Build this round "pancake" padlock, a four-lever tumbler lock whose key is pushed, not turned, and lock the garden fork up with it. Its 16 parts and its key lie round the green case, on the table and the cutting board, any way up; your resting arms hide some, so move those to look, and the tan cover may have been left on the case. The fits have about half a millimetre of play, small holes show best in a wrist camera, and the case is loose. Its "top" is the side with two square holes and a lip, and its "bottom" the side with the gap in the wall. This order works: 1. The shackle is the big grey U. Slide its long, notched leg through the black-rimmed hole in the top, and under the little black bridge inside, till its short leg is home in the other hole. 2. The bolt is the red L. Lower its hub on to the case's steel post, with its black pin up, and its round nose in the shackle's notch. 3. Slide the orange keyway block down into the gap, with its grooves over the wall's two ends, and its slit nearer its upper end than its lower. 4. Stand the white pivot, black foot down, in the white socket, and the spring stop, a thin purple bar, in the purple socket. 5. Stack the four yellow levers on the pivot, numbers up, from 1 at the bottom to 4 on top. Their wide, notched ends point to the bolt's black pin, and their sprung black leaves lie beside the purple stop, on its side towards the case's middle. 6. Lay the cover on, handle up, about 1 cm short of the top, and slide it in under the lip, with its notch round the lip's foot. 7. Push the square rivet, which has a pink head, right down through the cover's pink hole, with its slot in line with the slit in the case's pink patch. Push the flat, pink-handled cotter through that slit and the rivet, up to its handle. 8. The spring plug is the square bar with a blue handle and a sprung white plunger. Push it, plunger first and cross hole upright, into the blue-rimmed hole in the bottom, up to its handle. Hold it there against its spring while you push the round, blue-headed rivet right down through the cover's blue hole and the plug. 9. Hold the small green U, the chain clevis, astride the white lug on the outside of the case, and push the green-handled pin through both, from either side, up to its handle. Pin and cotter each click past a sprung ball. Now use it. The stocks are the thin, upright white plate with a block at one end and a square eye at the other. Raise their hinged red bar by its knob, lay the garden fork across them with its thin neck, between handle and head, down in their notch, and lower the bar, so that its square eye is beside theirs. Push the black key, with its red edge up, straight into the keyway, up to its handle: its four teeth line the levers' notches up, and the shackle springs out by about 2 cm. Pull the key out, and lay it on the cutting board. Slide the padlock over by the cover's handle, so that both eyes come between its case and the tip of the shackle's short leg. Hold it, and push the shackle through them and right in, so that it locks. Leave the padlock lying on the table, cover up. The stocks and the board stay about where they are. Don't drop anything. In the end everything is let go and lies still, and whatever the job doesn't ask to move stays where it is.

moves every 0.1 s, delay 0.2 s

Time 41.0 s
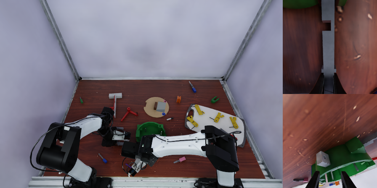C550 R503702324503591542419477555033 L459714339526596498491500400016

R507497496492471494500
R507497496492471494500
R508498496492471494500
R507499496492471495500
R507501497493477497500
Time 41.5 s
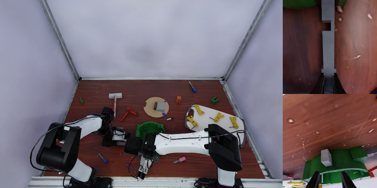C550 R505703324500594535404490527033 L459714339526596498491500400016

R505503497494483498500
R503504498495488500500
R503505498496491500500
R504505498496493500500
R504503497496496501500
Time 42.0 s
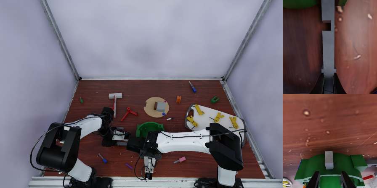C550 R506705324498595531400496508033 L459714339526596498491500400016

R504502497496497501500
R505502497497498501500
R505501497497499501500
R505501496497499500500
R504498497
